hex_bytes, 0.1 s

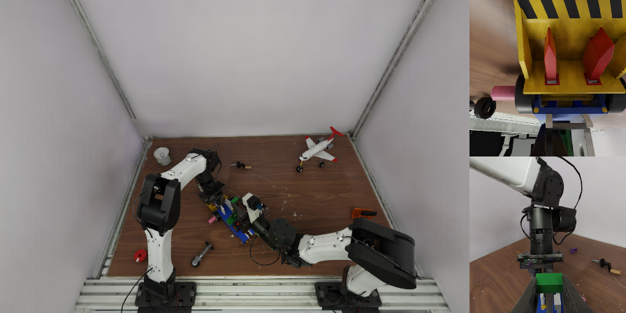R -20 678 354, -68 -1 73, 73 5 68, 27. L -91 804 402, 32 87 -37, 76 0 65, 6. Camera 879, -3 77 64, 100 4 0

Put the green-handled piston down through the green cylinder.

7FA800803800800800D2B800800800800800800FFF
